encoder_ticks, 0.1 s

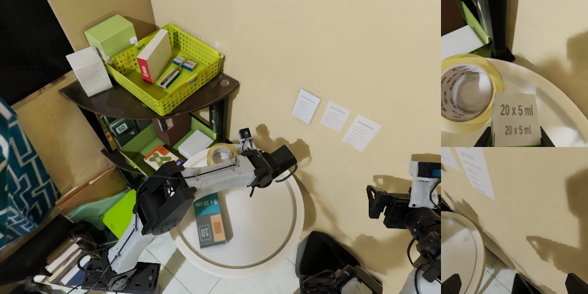R joints -42 38 64 -68 -35 -27, 188 -347 394, 83 2 -55, 2 -100 0, 95. L joints -56 126 101 -46 -43 -70, 369 -32 188, 70 18 -69, 32 -94 8, 39. Camera -83 31 960, 53 3 -84, 7 -100 1
1575,2483,2775,1275,1654,1738,95,1411,3485,3198,1528,1562,1256,39

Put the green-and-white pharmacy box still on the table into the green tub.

1575,2483,2775,1275,1654,1738,95,1460,3342,2980,1796,1607,1503,32
